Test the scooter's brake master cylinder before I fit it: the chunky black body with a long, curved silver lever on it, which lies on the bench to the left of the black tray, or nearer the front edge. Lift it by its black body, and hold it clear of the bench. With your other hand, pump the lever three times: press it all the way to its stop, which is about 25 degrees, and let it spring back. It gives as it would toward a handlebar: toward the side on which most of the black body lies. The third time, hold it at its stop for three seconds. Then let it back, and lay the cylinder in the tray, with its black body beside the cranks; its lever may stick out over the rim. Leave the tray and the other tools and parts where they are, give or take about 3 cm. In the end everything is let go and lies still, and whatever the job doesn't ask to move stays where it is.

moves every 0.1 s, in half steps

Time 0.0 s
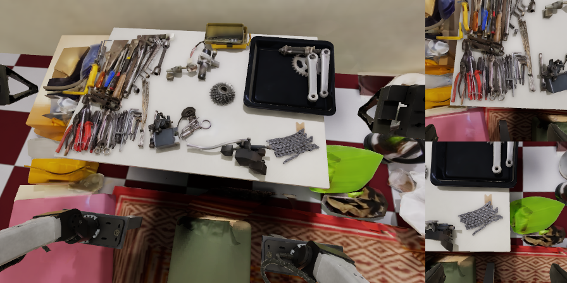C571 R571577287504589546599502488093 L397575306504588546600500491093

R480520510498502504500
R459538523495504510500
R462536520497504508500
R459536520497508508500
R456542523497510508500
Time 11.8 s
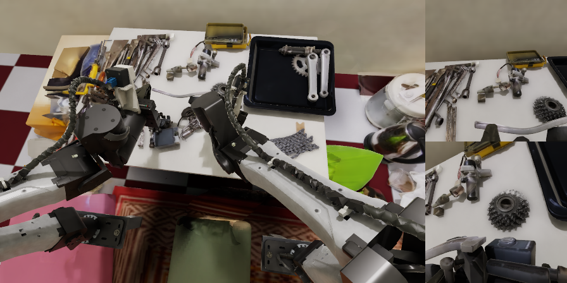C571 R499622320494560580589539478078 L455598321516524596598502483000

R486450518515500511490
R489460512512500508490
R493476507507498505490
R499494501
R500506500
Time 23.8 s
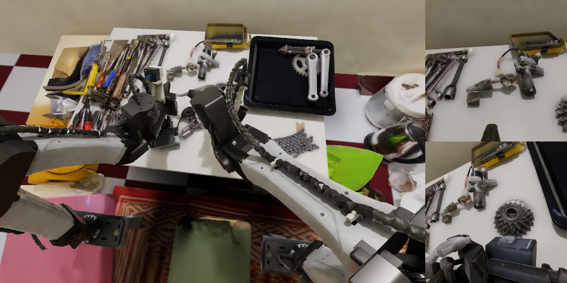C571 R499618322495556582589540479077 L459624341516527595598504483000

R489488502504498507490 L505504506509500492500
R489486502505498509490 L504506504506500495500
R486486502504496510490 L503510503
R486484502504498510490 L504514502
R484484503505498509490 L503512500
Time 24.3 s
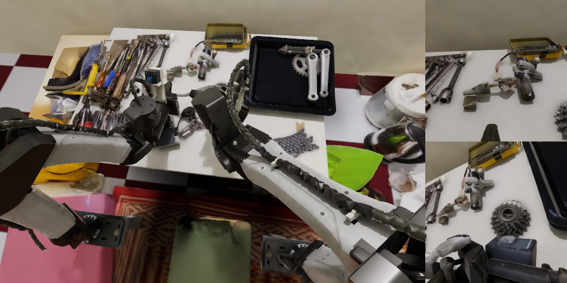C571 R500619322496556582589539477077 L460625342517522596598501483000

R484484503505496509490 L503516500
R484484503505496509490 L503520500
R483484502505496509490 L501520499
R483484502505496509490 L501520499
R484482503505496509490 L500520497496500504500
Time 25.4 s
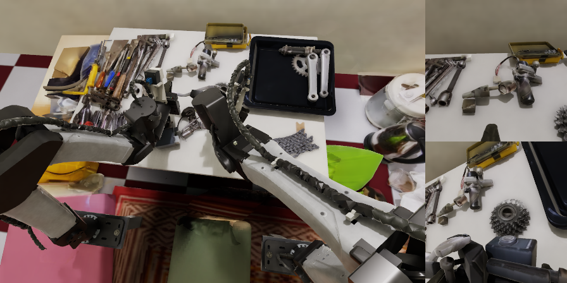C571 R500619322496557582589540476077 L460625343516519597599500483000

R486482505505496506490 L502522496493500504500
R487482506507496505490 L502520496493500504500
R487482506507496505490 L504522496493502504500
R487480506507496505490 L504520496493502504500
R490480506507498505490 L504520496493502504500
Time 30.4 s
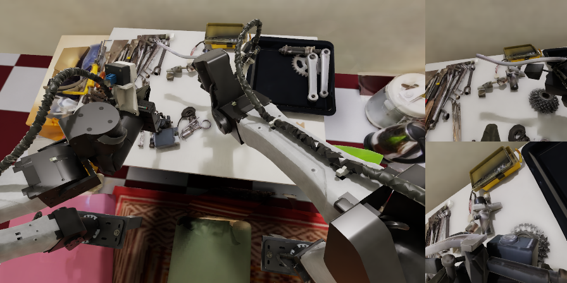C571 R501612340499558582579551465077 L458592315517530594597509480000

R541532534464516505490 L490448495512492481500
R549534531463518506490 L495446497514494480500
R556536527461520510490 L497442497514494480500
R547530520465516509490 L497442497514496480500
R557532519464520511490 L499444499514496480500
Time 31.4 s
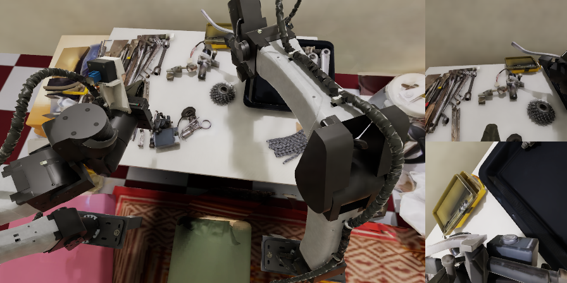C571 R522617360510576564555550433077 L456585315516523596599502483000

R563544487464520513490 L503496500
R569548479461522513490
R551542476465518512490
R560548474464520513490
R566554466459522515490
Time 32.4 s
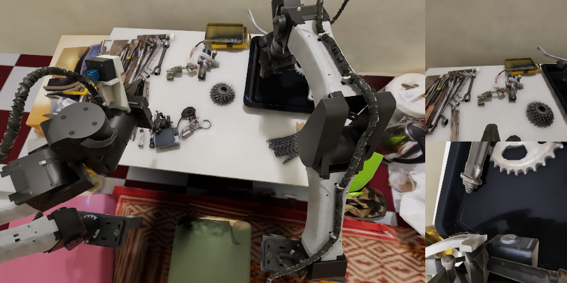C571 R546630366514588545523541412077 L457585315516523596599502483000

R530564444462512512490
R519560446465508512490
R513554448468506509490
R510546448470504508490
R510538448473504508490
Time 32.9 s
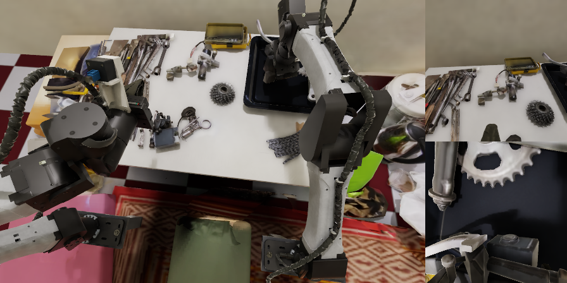C571 R550638365514591539515537408077 L456585315516523596599502483000

R509538450473502508490
R506532449471500507490
R504538448473500505490
R502540448473498505490
R499540448473498505490
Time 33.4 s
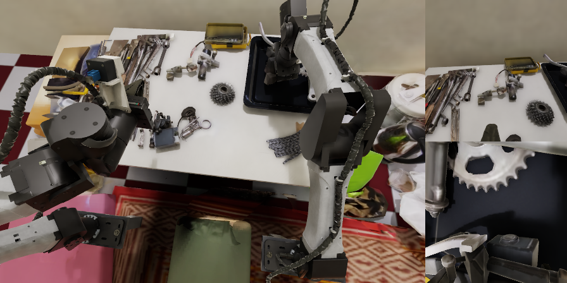C571 R551640364513592537513536407077 L457585315516523596599502483000

R499538448473498505490
R500536449473498505490
R500536449473498505490
R502536448473498505490
R502532448474498504490
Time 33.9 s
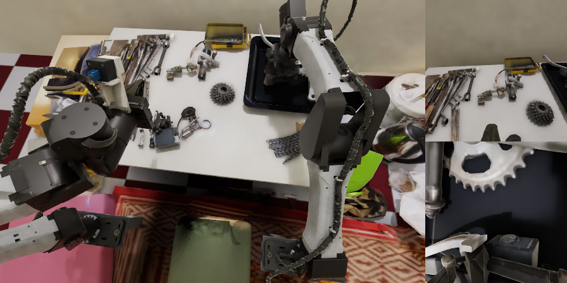C571 R551641364513592537512535407077 L457585315516523596599502483000

R500530449474498504490
R500528449474498504490
R500522455477498501490
R498518459480498502490
R500518460480498499490
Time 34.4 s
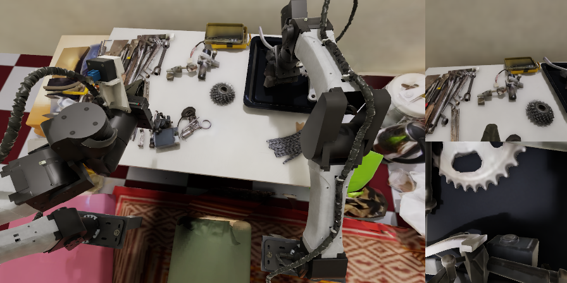C571 R551643363511593534511533406077 L457585315516523596599502483000

R500516460480498499490
R499516463483498499490
R499516463483498499490
R501516465483498499490
R501516465483498499490
R499514466483498499490
R499516466483498499490
R501514467485498498490
R503514473487498498490
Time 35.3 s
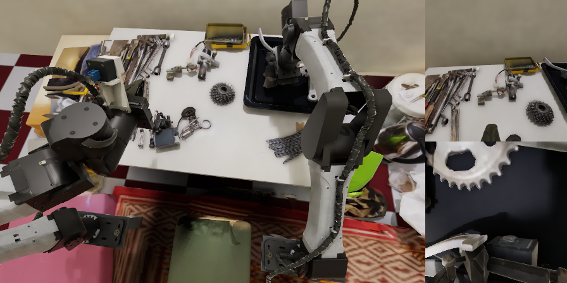C571 R551642361510594532511531406077 L457585315516523596599502483000

R503514476487498498490
R502514482490498498490
R502514487493498498490
R502512493
R501508501
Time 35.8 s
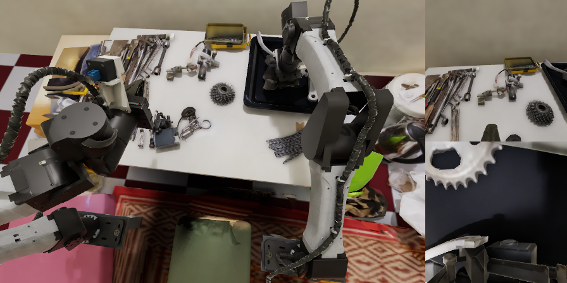C571 R551643358510595528512527404077 L457585315516523596599502483000

R501508501
R503508503
R503508503
R503508503499500499515
R501506501499500499515
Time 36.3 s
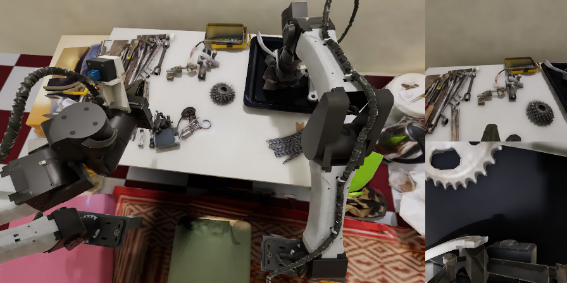C571 R552644357511596525513524404083 L457585315516523596599502483000

R501506501499500499514
R501498526511504501500
R498492537515506502500
R497492535517506504500
R494472529517504504500
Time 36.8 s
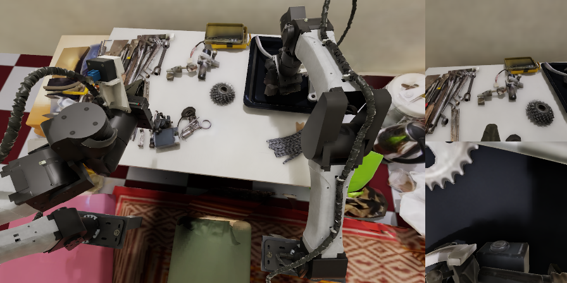C571 R552645354512597521514519403091 L457585315516523596599502483000

R492452521515504502500
R488420508515502502500
R485386498515502502500
R482354486515502502500
R484358491518502502500
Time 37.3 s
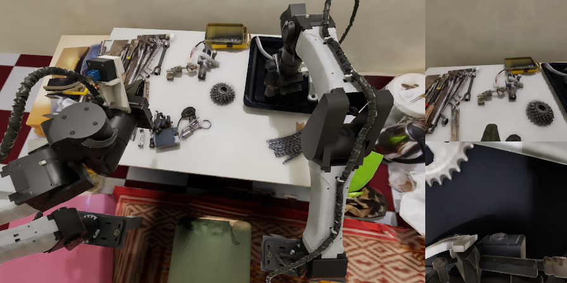C571 R551641352512597519514517402091 L457585315516523596599502483000

R484344485521502503500
R486356478518502502500
R486364469515502502500
R487390482517502501500
R489410494518502502500
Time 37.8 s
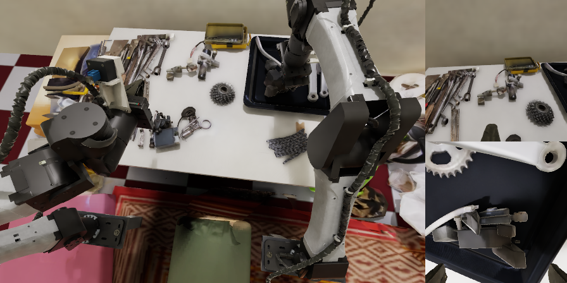C571 R550626347512597520513518403091 L457585315516523596599502483000

R491428505518502502500
R493442507515502502500
R494444508515502502500
R492444509517502501500
R492444512518500502500
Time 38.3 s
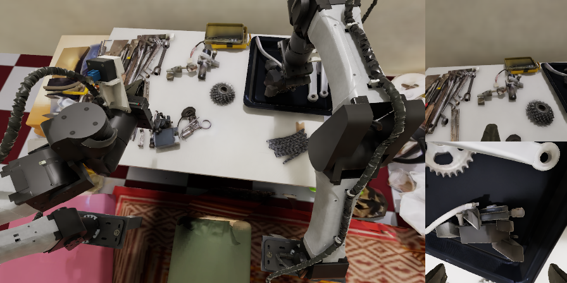C571 R550623346511597521513520403091 L457585315516523596599502483000

R494450511515500502500
R497470508510500502500
R498496507
R498512504
R499514501
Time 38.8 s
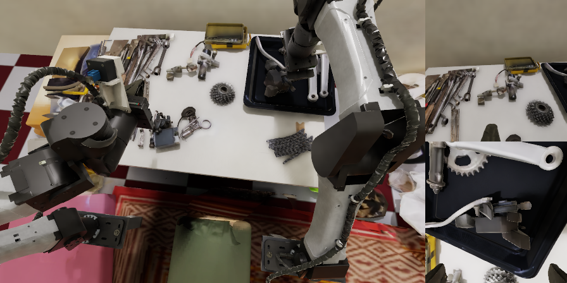C571 R549616347511595528512526404091 L457585315516523596599502483000

R499514501
R500514500
R499514499
R499514499
R500514497
R499514499
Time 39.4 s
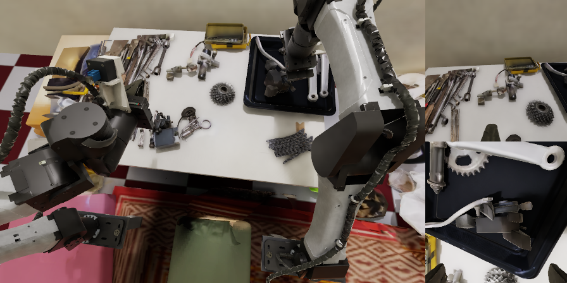C571 R549617347511595528512526404091 L457585315516523596599502483000

R499510499
R500508500
R500506500
R500506500
R500506500
hold
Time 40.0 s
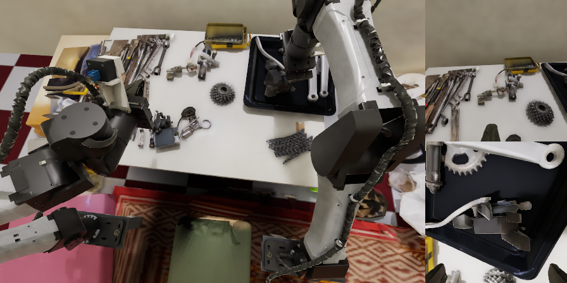C571 R549618347511596527512525404091 L457585315516523596599502483000

hold
hold
hold
hold
hold
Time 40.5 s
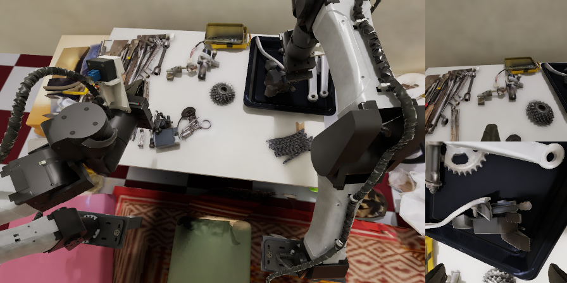C571 R549618347511596527512525404091 L457585315516523596599502483000

hold
hold
hold
hold
hold
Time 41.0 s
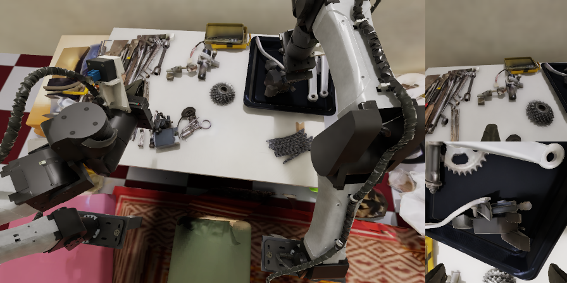C571 R549618347511596527512525404091 L457585315516523596599502483000

hold
hold
hold
hold
hold
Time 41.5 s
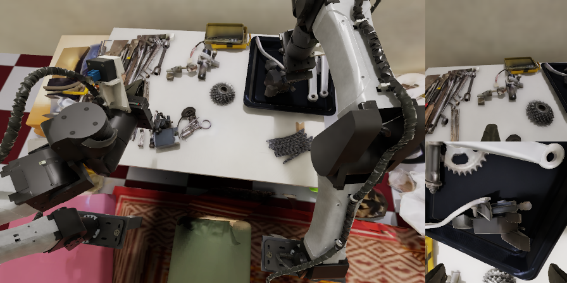C571 R549618347511596527512525404091 L457585315516523596599502483000

done
